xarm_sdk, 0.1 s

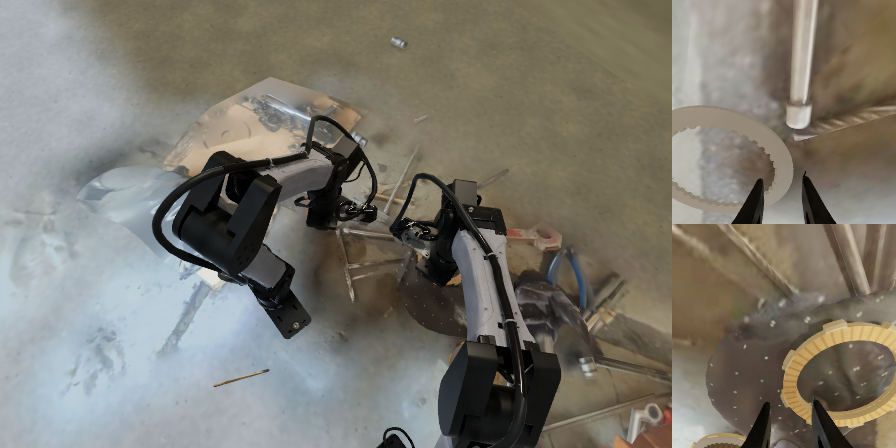R 293 51 69, 0 1 -100, 97 23 1, 27. L 191 297 26, -2 0 -100, -71 -70 1, 26. Camera 0 0 812, 24 32 -92, 79 -61 0
right.set_servo_cartesian([293.5, 50.7, 69.2, 179.7, -0.5, 103.3])
right.set_gripper_position(251)
left.set_servo_cartesian([191.3, 296.9, 26.3, 179.4, 1.0, -45.2])
left.set_gripper_position(236)

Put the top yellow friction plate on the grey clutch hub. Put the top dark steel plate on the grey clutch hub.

right.set_servo_cartesian([296.5, 45.0, 60.2, 179.9, -0.3, 103.3])
right.set_gripper_position(256)
left.set_gripper_position(242)
